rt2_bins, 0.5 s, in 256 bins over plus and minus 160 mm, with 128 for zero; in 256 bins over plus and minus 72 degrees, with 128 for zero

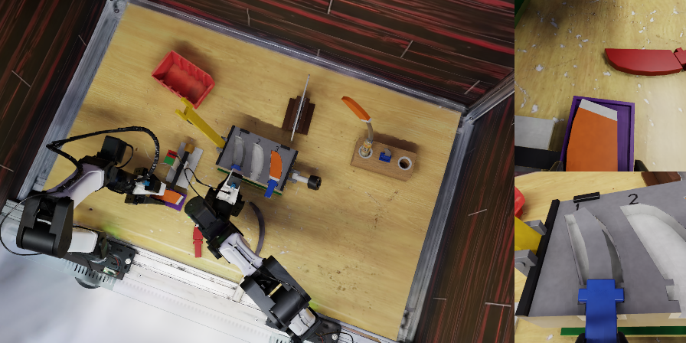R 303 16 82, 87 8 -48, -2 -98 -21, 18. L 203 187 56, 6 -80 -59, -100 -9 2, 42. Camera 69 -144 1469, 20 7 -98, 33 -94 0

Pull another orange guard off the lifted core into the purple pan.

0 128 128 128 128 128 128 255 131 133 150 166 131 126 136
